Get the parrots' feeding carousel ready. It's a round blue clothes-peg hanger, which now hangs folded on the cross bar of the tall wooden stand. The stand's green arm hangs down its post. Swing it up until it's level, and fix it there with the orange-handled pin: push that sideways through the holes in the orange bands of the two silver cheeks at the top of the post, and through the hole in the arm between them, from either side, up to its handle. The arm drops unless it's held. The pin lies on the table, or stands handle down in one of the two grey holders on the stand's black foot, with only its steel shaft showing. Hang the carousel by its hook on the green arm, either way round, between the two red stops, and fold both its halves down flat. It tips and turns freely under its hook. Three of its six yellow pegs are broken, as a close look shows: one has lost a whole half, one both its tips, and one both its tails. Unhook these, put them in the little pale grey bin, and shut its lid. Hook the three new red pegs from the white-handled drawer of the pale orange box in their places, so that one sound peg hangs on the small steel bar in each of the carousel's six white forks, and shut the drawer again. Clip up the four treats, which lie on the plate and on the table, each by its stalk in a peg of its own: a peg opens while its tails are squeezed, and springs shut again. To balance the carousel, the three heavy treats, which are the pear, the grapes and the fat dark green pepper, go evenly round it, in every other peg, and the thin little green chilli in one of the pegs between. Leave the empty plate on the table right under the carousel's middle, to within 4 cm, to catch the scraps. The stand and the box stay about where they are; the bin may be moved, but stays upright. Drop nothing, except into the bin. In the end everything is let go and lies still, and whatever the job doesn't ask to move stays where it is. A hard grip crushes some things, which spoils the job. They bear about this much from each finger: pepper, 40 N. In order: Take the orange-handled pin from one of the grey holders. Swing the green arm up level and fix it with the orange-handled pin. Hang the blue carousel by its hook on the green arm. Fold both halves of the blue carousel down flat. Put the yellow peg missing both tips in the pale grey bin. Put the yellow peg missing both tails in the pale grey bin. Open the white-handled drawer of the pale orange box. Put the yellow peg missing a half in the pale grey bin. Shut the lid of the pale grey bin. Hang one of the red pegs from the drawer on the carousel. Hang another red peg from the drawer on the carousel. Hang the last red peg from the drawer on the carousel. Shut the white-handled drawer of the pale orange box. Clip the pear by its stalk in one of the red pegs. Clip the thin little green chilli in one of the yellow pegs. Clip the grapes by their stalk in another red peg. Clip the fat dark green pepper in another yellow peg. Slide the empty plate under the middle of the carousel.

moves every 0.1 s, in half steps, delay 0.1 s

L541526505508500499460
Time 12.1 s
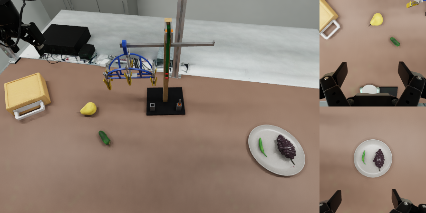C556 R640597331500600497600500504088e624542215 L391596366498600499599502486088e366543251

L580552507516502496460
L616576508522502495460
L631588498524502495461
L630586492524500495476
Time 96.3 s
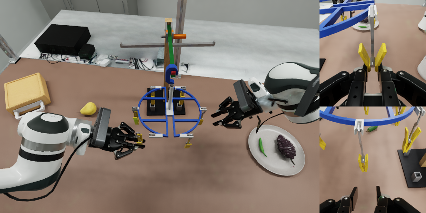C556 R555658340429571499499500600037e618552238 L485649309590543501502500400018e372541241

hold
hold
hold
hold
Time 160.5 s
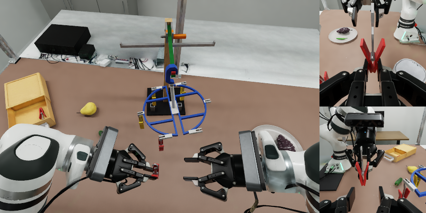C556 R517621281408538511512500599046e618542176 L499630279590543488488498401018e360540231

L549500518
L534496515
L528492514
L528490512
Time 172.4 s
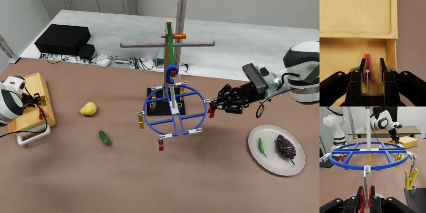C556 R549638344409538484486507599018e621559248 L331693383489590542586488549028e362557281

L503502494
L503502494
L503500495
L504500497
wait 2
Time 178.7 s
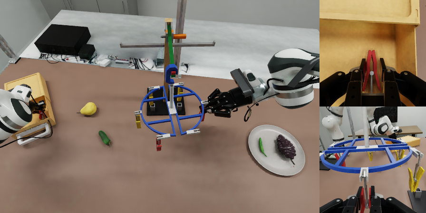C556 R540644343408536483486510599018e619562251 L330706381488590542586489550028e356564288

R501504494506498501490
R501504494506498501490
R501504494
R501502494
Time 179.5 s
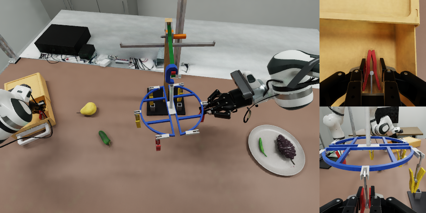C556 R540645343408536483485507599018e619562251 L331706381488590542586489550028e356564288

hold
hold
hold
hold
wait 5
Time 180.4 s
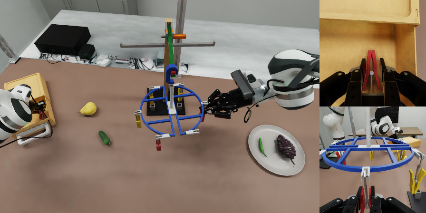C556 R540644342408536483485507599018e619561250 L331706381488590542586489550028e356564288

hold
hold
R500500502500500500534 L500500500500500500472
R500500502500500500534 L500500500500500500472
R500500500500500500534 L500500500500500500474
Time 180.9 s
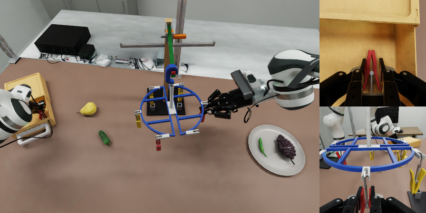C556 R540644342408536483485507599023e619561250 L331706381488590542586489550022e356564288

R500500500500500500523 L500500500500500500482
R500500500500500500510 L500500500500500500482
L500500500500500500482
hold
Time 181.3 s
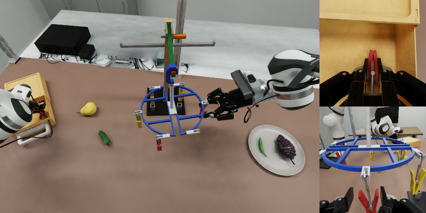C556 R540644342408536483485507599052e619561250 L331706381488590542586489550018e356564288

hold
hold
hold
hold
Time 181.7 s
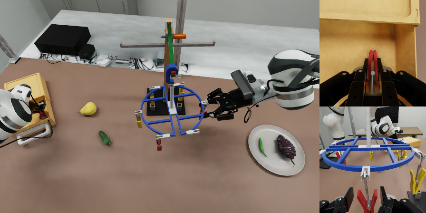C556 R540644342408536483485507599052e619561250 L330706381488590542586489550018e356564288

hold
hold
hold
R539500505 L503478495
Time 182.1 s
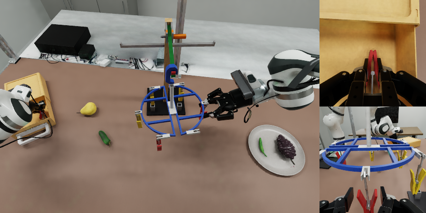C556 R540644342408536483485507599052e619561250 L330706381488590542586489550018e357564288

R578500510 L507454491
R595488475501504506495 L510432486
R600476436501504510495 L513418480
R567462386502508516495 L516414472
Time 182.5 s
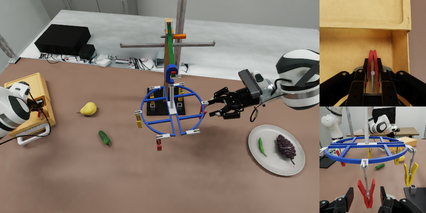C556 R548644344407535486487506599049e621560249 L330701382488590542587489549018e359561285

R533448354502512518500 L516416468
R498442335505514520500 L520398467497496494490
R478440325504514518500 L524382468497496492490
R480454369504510512500 L521404475497496494490
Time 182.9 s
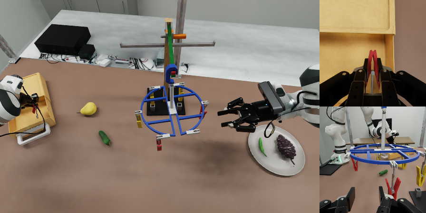C556 R554638327404525493494505600046e623551236 L332687380488590541586489550018e365553275

R469456375504510512500 L557422456490492483490
R456454383506512513500 L588444436482488472490
R435454378506514517500 L615456424475484465490
R422454369506514517500 L629454422475482461490
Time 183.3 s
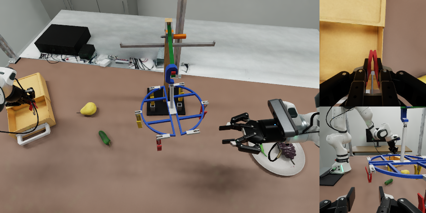C556 R549632309402518499500503600046e621543217 L341675374495594533582485555018e366546262

R409454369506514515500 L633452421475482461490
R402452374506514511500 L633450421476480461490
R398454385505512509500 L631448422476480461490
R395454395507512509500 L633448423476480461490
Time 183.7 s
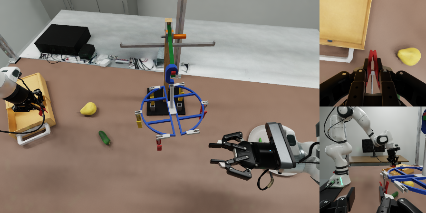C556 R535626292401508508508503600046e617540200 L361670361512598518572479566018e359542250

R398462429507508507500 L635448425479480463490
R401470457506504503500 L640448428479480463490
R431478483 L642450430479480463490
R458482500 L642450430479480463490
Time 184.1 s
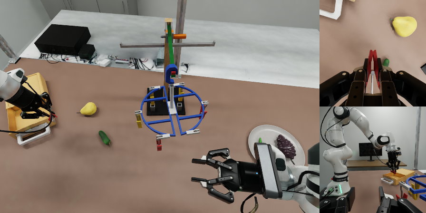C556 R521623280401505513513501599046e616540186 L381664348529595505561477576018e353541242

R477482507 L638450431479480465490
R481480511 L636450431481478464490
R481480511 L636450431481478466490
R481480511 L636450431482478468490
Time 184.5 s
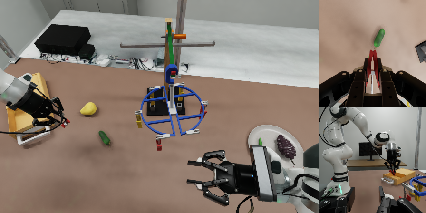C556 R519623280401505513513501599046e615540186 L402659336546588496550478584018e349541237

R483484508 L636450431482480468490
R486492504 L634448431482480470490
R490500501 L634450431482480470490
R494506501 L632450434482480472490
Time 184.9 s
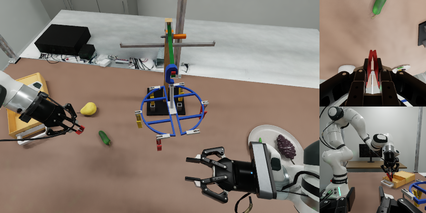C556 R517620281401504513513499599046e615540186 L424653324561579490540481590018e346541234

R496508503 L631452436484480474490
R498506502 L629456438485480476490
L627458440487478478490
L627460440487478480490
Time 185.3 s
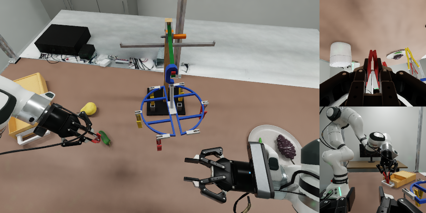C556 R516621281401504512512500599046e615540187 L445646311573567485532486594018e345542232

L625462441487480482490
L625462441488480484490
L623462443488480484490
L624466447490480485490
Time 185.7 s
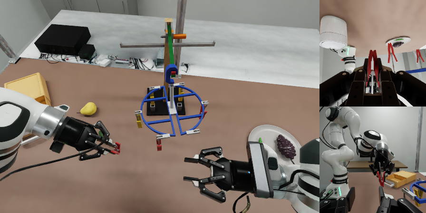C556 R516621281401504512512500599046e615540188 L466639299582556484524492597018e346541233

L626468448490482487490
L629470454492484489490
L632478462495486491490
L635488467497486492490
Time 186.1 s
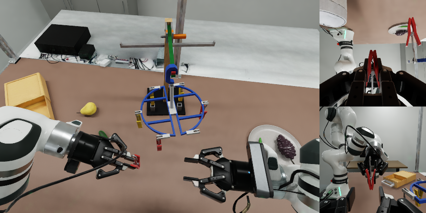C556 R516621281401504512512500599046e615540188 L484631285588544484518499598018e349541234

L629502486500488498490
L623516499503490504490
L589524518505490507490
L556528529507492507490
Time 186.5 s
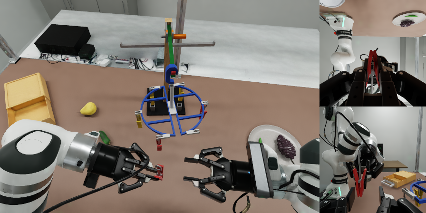C556 R516621281401504512512500599046e615540188 L501627277591539484516503599018e358540235

L530528530507492507490
L514522528507492507490
L509518525507492505490
L507516525507492505490
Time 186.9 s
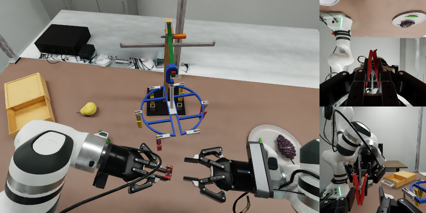C556 R516621281401504512512500599046e615540188 L505628278590540485515503599018e364540236

L509516519507494505490
L510514513505496503490
L507510509
L505506505
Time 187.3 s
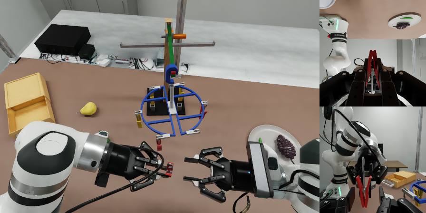C556 R516621281401504512512500599046e615540188 L506630280590542489512500599018e365540236

L501502506
L496498503
L496494501
L495494497
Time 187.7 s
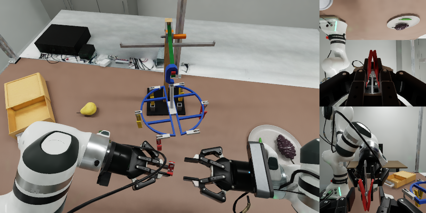C556 R516621281401504512512500599046e615540187 L507631282590543490512500599018e367540237

L497494496
L497494494
L497494496
L497494496
L495494497
L495494497
L495496497
L495496497
L495500497
L495502497
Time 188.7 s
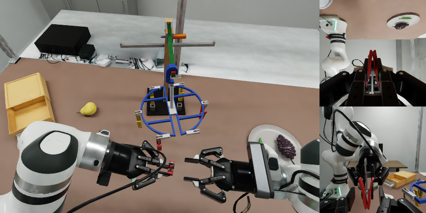C556 R516621281401504512512500599046e615540187 L507630281590542490512499599018e367540237

L495504497
L495504497
L498502498
hold
hold
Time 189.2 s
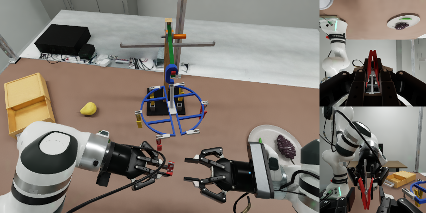C556 R516621281401504512512500599046e615540187 L506630281590542490512500599018e367540237

hold
R484500500500506500500
R469500498500514500500
R455502496502514500500
R448502489504510497500
R447502493504506497500
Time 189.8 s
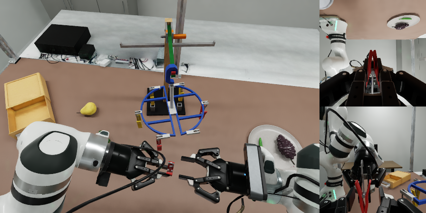C556 R513621281402503519519501598046e615541186 L506630281590542490512500599018e366540237

R448500501
R459498508
R469498510
R475502511
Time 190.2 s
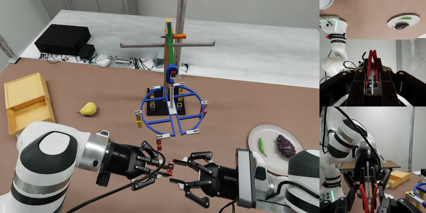C556 R507620280402504521521500598046e614541184 L506630281590542489512500599018e366540237

R480504513
R479506511
R479508511
R479508511
R479508511
R479508511
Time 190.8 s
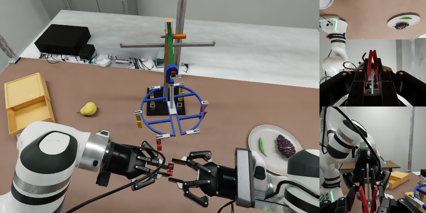C556 R507620280402504522522500598046e614541185 L506630281590542489512500599018e366540237

R481508509
R485510508
R491508507
R497504505
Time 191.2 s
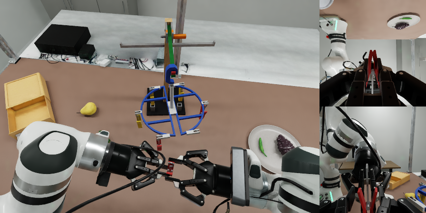C556 R504621281402504521521499598046e614540187 L506630281590542489512500599018e366540237

hold
R504496499
R506494497
R506494497
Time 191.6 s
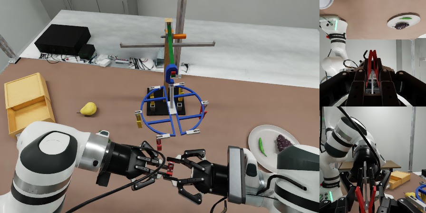C556 R504621282402504521521500598046e613540190 L506630281590542489512500599018e366540237

R506494497
R506494497
R506494497
R506494497
R506494497
R506496497
R506498497500500500483
R505500495500500500483
R505502495498498500484
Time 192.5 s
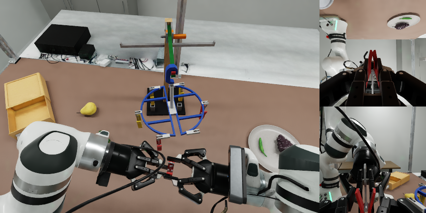C556 R504621282402504521521499598039e613540189 L506630281590542489512500599018e366540237

R504502497
R504504497
R504504497
R504504497498500500469 L500500500500500502528
R504504497498500500469 L500500500500500502528
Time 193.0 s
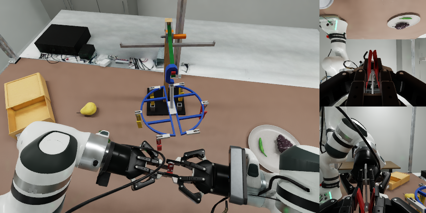C556 R504620281402504521521499598031e613540189 L506630281590542489512500599018e366540237

R504504497498500500469 L500500500500500502528
R500500498500498500474 L500500500500500502518
R496492499500498502482 L500500500500500502505
R492490499500498502482
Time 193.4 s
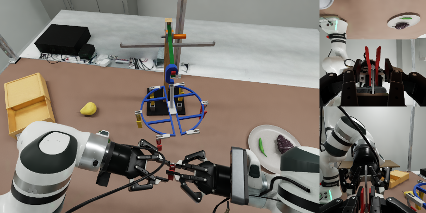C556 R505622281403504522522500598018e613540189 L506630281590542489512500599046e366540237

R494492499500498502482
R494494501
R494496501
R496498501
